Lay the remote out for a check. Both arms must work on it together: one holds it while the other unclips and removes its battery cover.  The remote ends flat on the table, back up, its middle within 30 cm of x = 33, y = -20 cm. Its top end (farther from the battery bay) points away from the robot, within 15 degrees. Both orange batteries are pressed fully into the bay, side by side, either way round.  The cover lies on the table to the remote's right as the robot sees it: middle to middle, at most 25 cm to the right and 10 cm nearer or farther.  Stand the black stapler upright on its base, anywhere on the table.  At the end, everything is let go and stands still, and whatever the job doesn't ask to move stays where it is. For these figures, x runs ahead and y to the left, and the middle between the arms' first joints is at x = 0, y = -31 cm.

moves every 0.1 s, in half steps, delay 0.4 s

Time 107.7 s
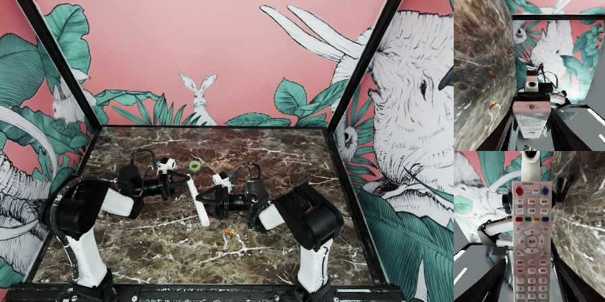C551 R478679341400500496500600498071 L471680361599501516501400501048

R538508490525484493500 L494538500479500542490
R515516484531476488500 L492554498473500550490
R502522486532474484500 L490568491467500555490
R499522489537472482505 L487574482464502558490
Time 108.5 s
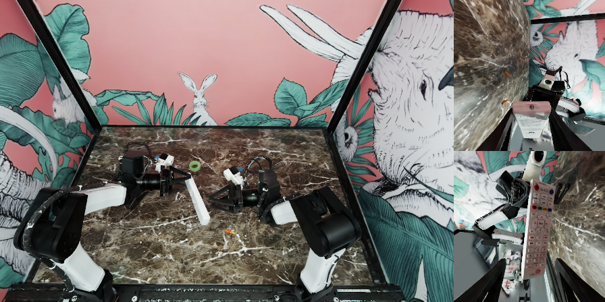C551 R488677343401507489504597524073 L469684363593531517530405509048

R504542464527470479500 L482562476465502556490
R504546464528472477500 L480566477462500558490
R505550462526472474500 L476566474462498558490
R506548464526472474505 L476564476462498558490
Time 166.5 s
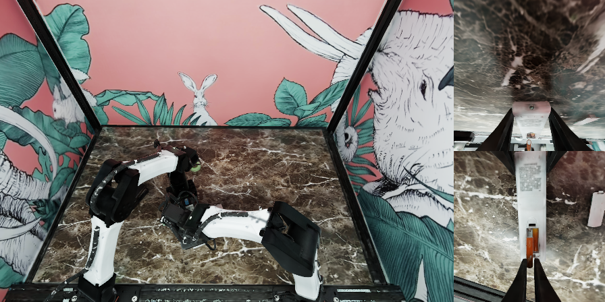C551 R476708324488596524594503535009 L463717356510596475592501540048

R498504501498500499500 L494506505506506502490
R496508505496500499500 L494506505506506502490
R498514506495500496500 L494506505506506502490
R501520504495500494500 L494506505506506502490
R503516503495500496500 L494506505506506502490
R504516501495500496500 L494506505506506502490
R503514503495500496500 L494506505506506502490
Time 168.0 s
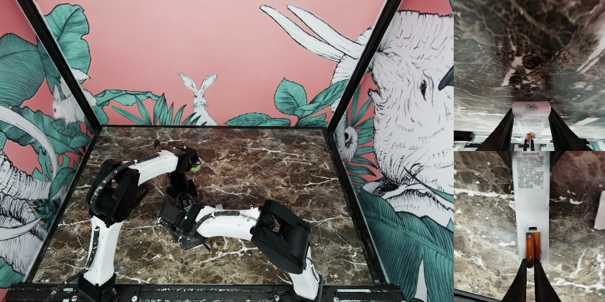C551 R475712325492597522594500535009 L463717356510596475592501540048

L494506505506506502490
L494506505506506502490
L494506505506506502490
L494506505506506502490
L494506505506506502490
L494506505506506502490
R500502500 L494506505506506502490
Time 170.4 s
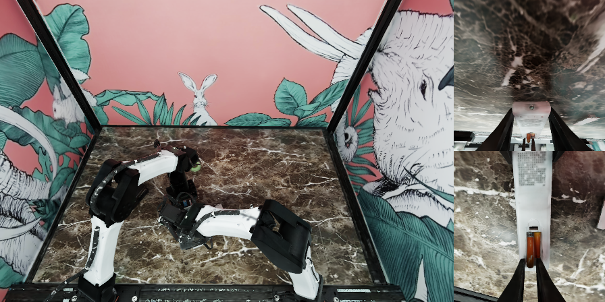C551 R475713325491598520593501535015 L463717356510596475592501540048

R480466505543498525500 L494506505506506502490
R479464508548500529500 L494506505506506502490
R479462508542500527500 L494506505506506502490
R475460514531502524500 L494506505506506502490
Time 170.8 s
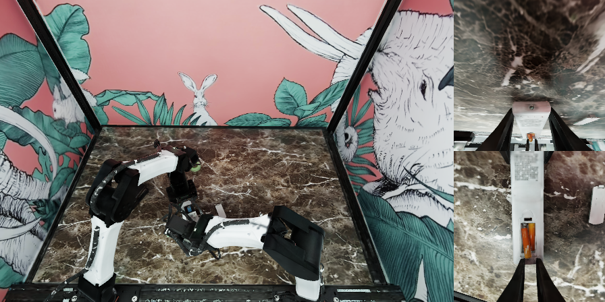C551 R479713321486593534592500539015 L463717356510596475592501540048

R471456521521504521500 L494506505506506502490
R476458518516504517500 L494506505506506502490
R482464511513504514500 L494506505506506502490
R485466510511502514500 L494506505506506502490
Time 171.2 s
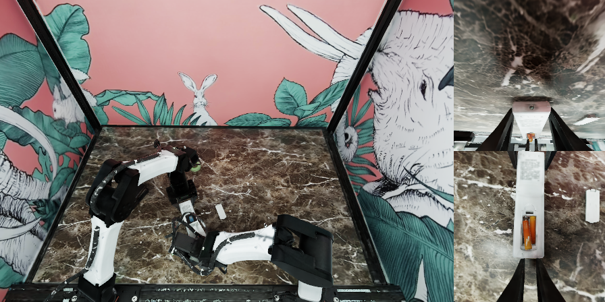C551 R479713320480586547591499541015 L463717356510596475592501540048

R488472507509502511500 L494506505506506502490
R491482502504500507500 L494506505506506502490
R498496499 L494506505506506502490
L494506505506506502490
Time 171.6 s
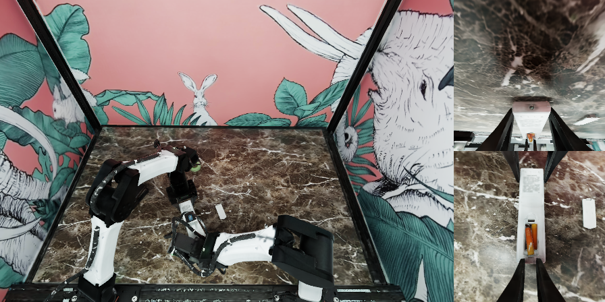C551 R477710322477583551592501540015 L463717356510596475592501540048

R502504499 L494506505506506502490
L494506505506506502490
L494506505506506502490
L494506505506506502490
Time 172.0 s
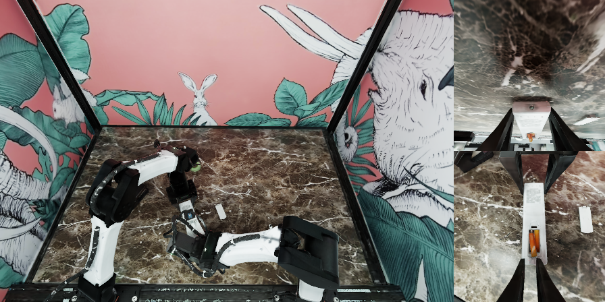C551 R476708323474581553592503540015 L463717356510596475592501540048

R504506501499500498500 L494506505506506502490
R508512502 L494506505506506502490
R508512502 L494506505506506502490
R511516505497500495492 L494506505506506502490
R508516507498502493492 L494506505506506502490
R508516507497500495500 L494506505506506502490
R507516504 L494506505505506504490
R507516504 L494506505506506502490
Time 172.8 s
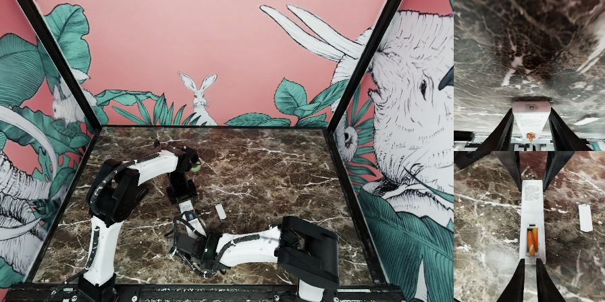C551 R477709322475581553592503540010 L463717356510596475592501540048

R505514504 L494506505506506502490
R503512505 L494506505506506502490
R503512505 L494506505506506502490
R503512503 L494506505506506502490
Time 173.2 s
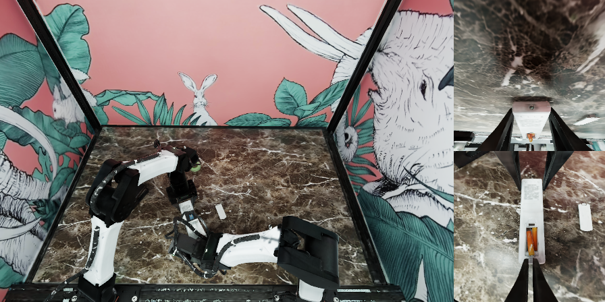C551 R477709322475581553592502540005 L463717356510596475592501540048

R502512501 L494506505506506502490
R499508498 L494506505506506502490
R499504498 L494506505506506502490
L494506505506506502490
L494506505506506502490
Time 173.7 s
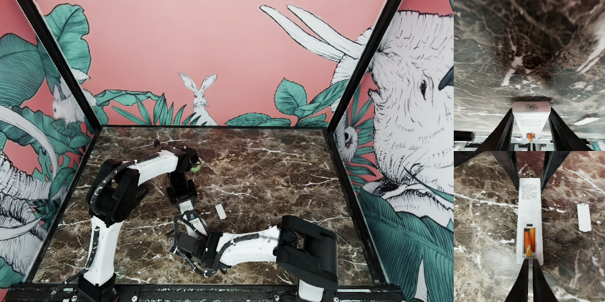C551 R478710323476582553592501540005 L463717356510596475592501539048

L494506505506506502490
L494506505506506502490
R499500504501502498500 L494506505505506504490
R496502505 L494506505505506504490
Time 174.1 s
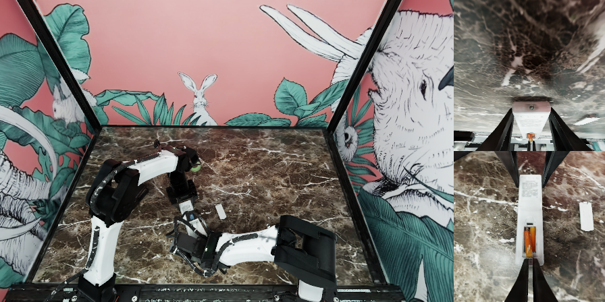C551 R478711323476582552592501540005 L463717356510596475592501539048

R493502504 L494506505506506502490
R489496503 L494506505506506502490
R485494500501500502500 L494506505506506502490
R484494497 L494506505506506502490
R485494502 L494506505506506502490
R485496508 L494506505506506502490
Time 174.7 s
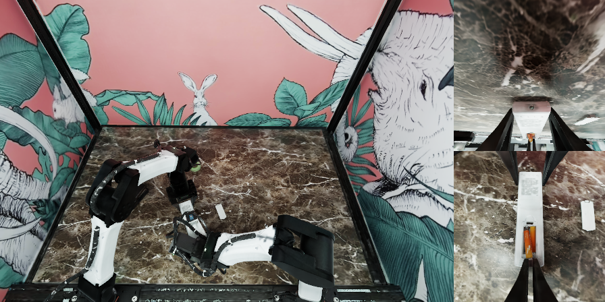C551 R478712323477583552592500540005 L463717356510596475592501539048

R486496513501504502500 L494506505506506502490
R486498513 L494506505505506504490
R487498515 L494506505506506502490
R491498516501504502500 L494506505506506502490
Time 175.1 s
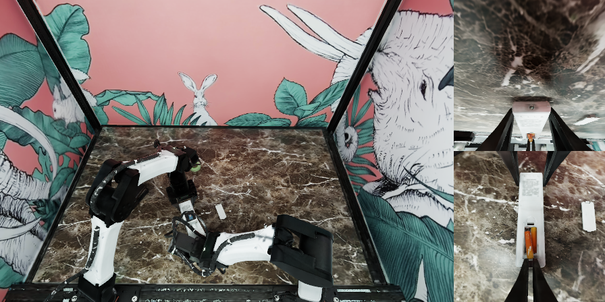C551 R477712323477583552592500540005 L463717356510596475592501539048

R490500520501506502500 L494506505506506502490
R491500522502506501500 L494506505505506504490
R491498516 L494506505506506502490
R493496508 L494506505506506502490
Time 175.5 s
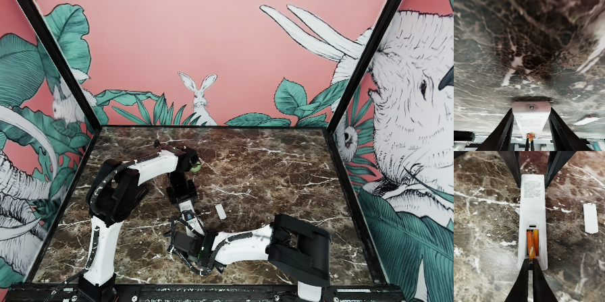C551 R476712324477583552592501540005 L463717356510596475592501539048

R494496505 L494506505506506502490
R495494503 L494506505505506504490
R496498505 L494506505506506502490
R496502505501502498500 L494506505506506502490
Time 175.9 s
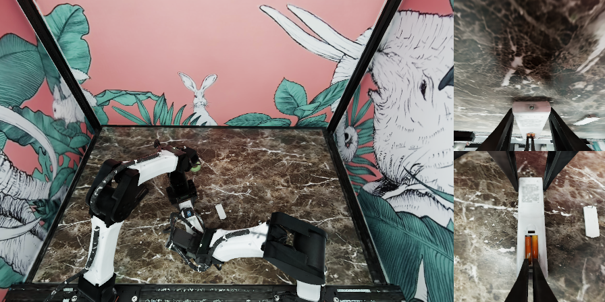C551 R475713326478583552593500538005 L463717356510596475592501539048

R498506506 L494506505506506502490
R498508506 L494506505506506502490
R501508504 L494506505505504504490
R501508502 L496506505505504504490
R501508502 L494506505505504504490
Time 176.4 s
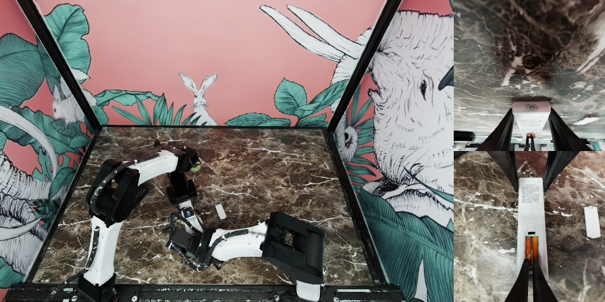C551 R475713327479582552593500537005 L463717356510596475592500539048

R501508502 L494506505506504502490
R501508502 L496506505506504502490
R501508502 L496506505506504502490
R501508502 L496506505506504502490
R501508502 L494506505505504504490
R501508502 L494506505505504504490
R502508501 L496506505506504502490
R502508499 L496506505506504502490
R502506499 L496506505506504502490
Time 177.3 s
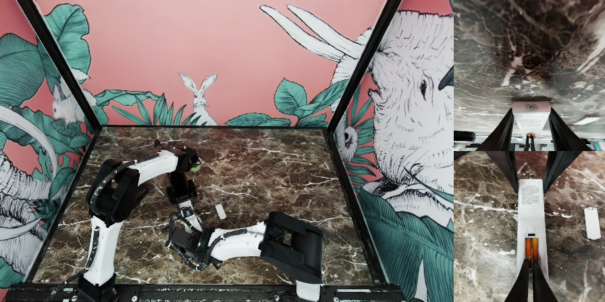C551 R475713327479582553593500537005 L462717356510596475592501539048

R502506499 L494506505505504504490
R501494498499500502500 L496506505506504502490
R501480498501500504500 L496506505506504502490
R510462501502500509500 L494506505506504502490
R520442502501498511500 L494506505506504502490
R548432508500498508511 L496506505506504502490
R566428509496496505511 L496506505505504504490
R573442507494496500506 L496506505506504502490
R583456501490494493512 L497498503506504502490
R588466499487492488512 L497492503506504500490
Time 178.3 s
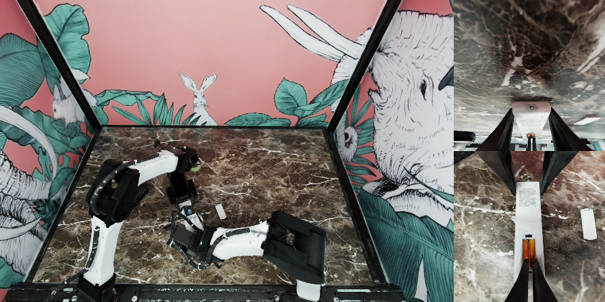C551 R477709329477581554593502536009 L462717356510596475592501539048

R595468496485490487507 L499486502506502500490
R599466498487490488513 L500480500507502498490
R595468495487490488513 L500474500507502496490
R586472490487488488507 L502470499507502496490
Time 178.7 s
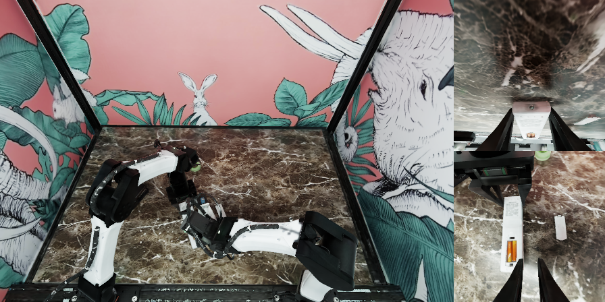C551 R488702333477583552594504535027 L462717356510596475592501539048

R567480484486488490500 L506468502508502494490
R542490477490488493500 L507468504508502494490
R522496473492490493500 L507468504508502494490
R514496475495492496500 L513468506508510494490
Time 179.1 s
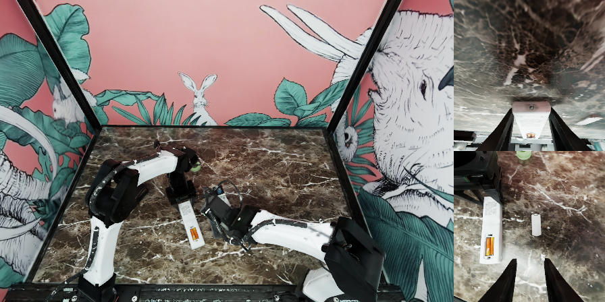C551 R501696337481586548594502534039 L462717355509596475592501539048

R511494478496494499500 L517468507508516494490
R509492482 L524468509508530494490
R509492484 L531466515510540495490
R508492486 L542468519510546493490
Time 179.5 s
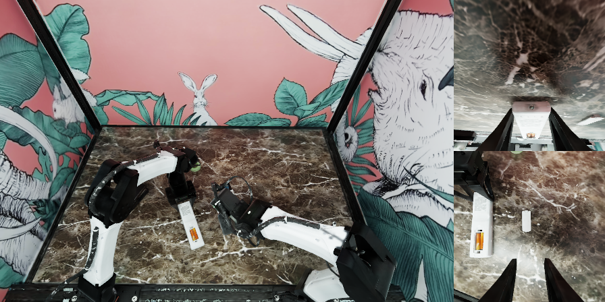C551 R506696337483588544593500536039 L462717355509596475592501539048

R505496491 L543468517510550493490
R504500495 L532470513509538492490
L521470512507524492490
L514474510507514492490
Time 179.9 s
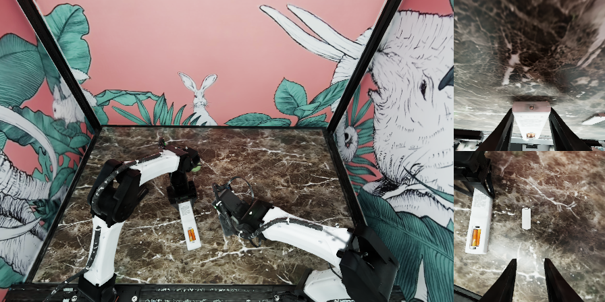C551 R506695335481588543593501538039 L463716356505597474596502526048

L516478511507510492490
L519484514507508492490
L519488514504506493490
L518490516504506493490
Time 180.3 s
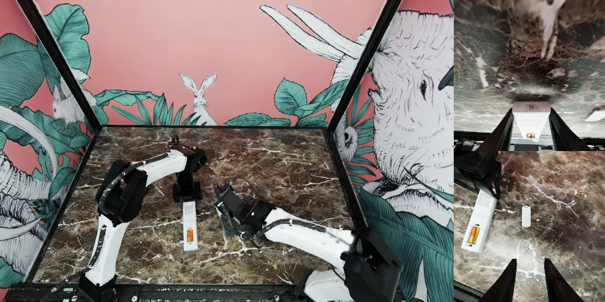C551 R507695334482589543593501538039 L465716356501596474599503513048

L520494516504506493490
L520500516504504493490
L520502516506504493490
L520502516507504492490
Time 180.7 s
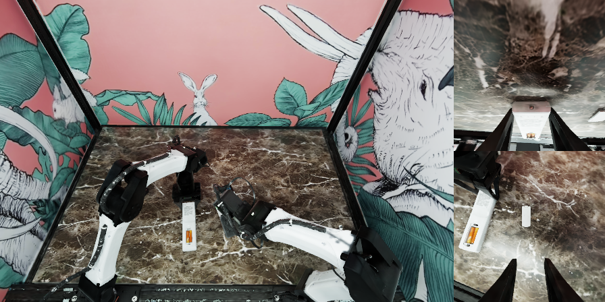C551 R507695334482589543593501538039 L465717355500596472599504512048

L520502516507504492490
L520502516507504492490
L520502516507504492490
L520502516507504492490
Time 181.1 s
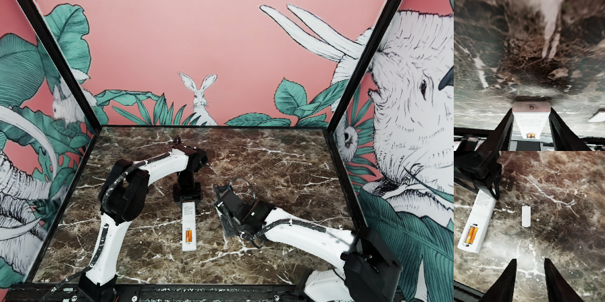C551 R507695334482589543593501538039 L465716355499596471599505512048

L518502516509504492490
L518502516509504492490
L518502516509504492490
L516502517509502492490
L516502517509502492490
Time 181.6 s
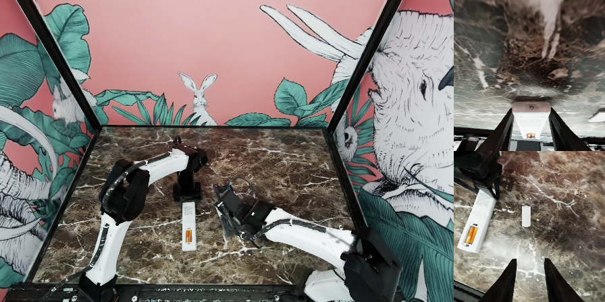C551 R507695334482589543593501538039 L465716355499596471599505511048

L516502517509502492490
L516502517509502492490
L514500515507502492490
L514500515506500493490
L514500515506500493490
L515500513506500493490
L514500515506500493490
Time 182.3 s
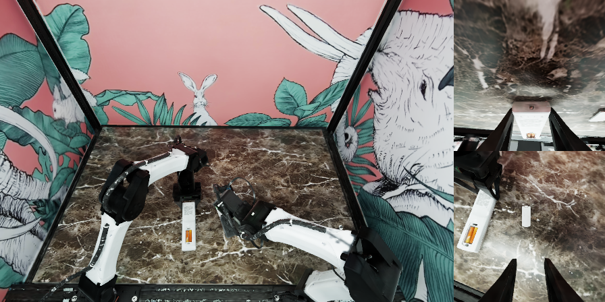C551 R507695334482589543593501538039 L465716356499596471599504511048

L514500515506500493490
L513500514506500493490
L513500512506500493490
L513500512506500493490
L513500512506500493490
L513500512506500493490
L513500512506500493490
L513500512506500493490
L511500512506500493490
L511500512506500493490
L511500512506500495490
L511500512506500495490
L508498509506500495490
L503498505
L500498500505500497507
L497496497504500499500
L499496498504500499526
L498496499504500499526
L499490498502500501516
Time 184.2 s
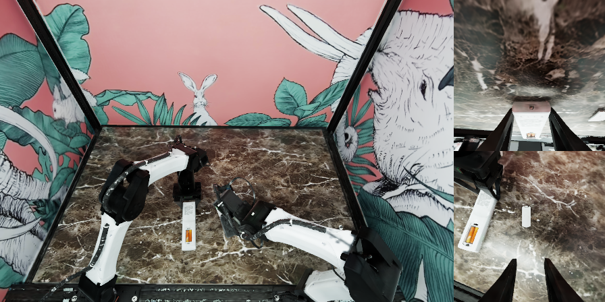C551 R507695334482588543593501538039 L465717356499596472599503510048

L499490498
L499490498
L499490498
L499482496502500499500
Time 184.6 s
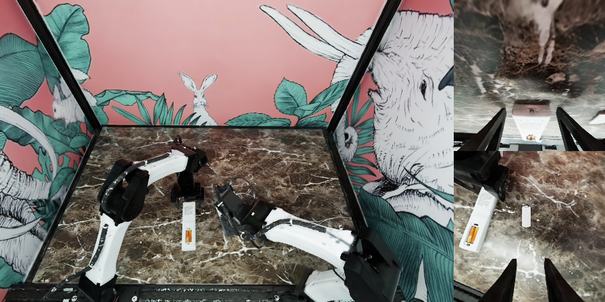C551 R507695334482588543593501538039 L465718356500596473599503510073

L499476498504500499500
L499468498507500498500
L501462498507500496500
L501446498512500495500
L501430498515500492500
L497406495520500489500
L493384494522498488500
L486370490525498484500
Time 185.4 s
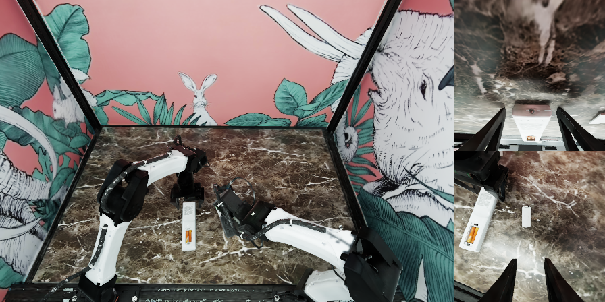C551 R507695334482588543593501538039 L465718356501597474599502510074

L478366483525496484500
L480398482518496489500
L485430487510496493500
L488458490
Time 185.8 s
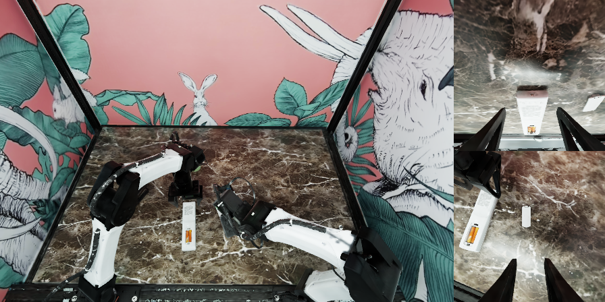C551 R507695334482588543593501538039 L465708356505598483599496510074

L487470488
L489470488
L489468488
L490468491
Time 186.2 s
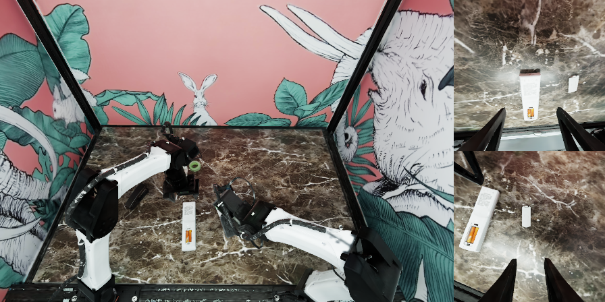C551 R507695334482588543593501538039 L464699355510599490599491510074

L494472492
L497482495
L501496498
hold
L502504501
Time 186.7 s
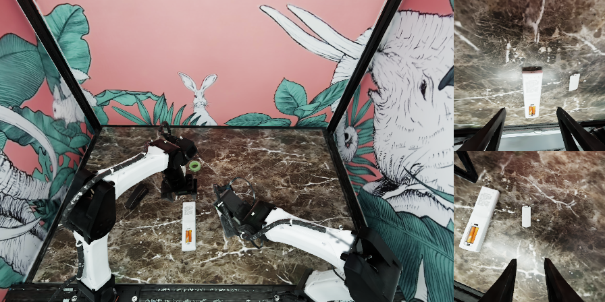C551 R507695334482588543593501538039 L463696354510599490599491510074

L501504502
L501504502
L501504502
L501504502
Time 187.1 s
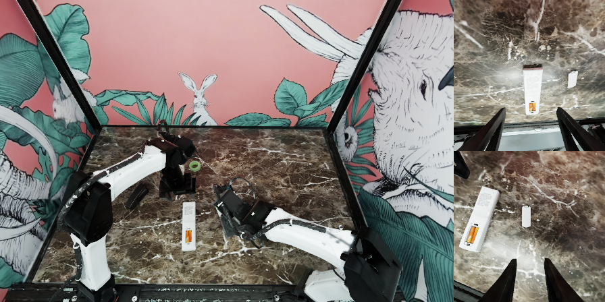C551 R507695334482588543593501538039 L462695353510599490599491511074

L501502502
hold
L501502502
hold
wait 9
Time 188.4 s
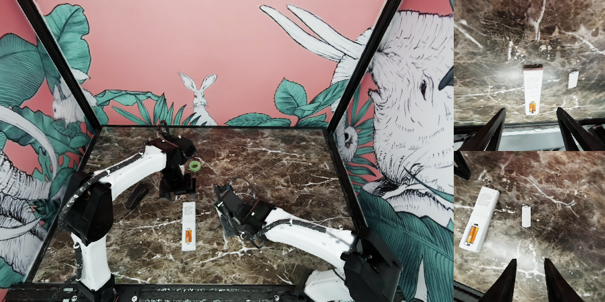C551 R507695334482588543593501538039 L462695353510599490599491511074

done
